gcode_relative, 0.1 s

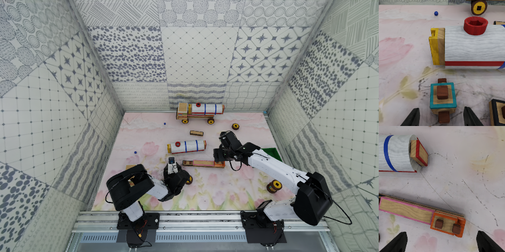R 298 -125 133, 45 17 -88, 17 -98 -10, 75. L 278 155 42, 90 16 -40, 16 -99 -4, 48. Camera -112 59 894, 63 -1 -78, -1 -100 0

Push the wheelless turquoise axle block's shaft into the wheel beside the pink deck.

T1 G91 G1 X0.0 Y0.0 Z0.0 A0.0 B0.0 C0.0 S76.1
T2 G91 G1 X-0.2 Y0.4 Z-0.4 A0.0 B0.0 C0.0 S49.6
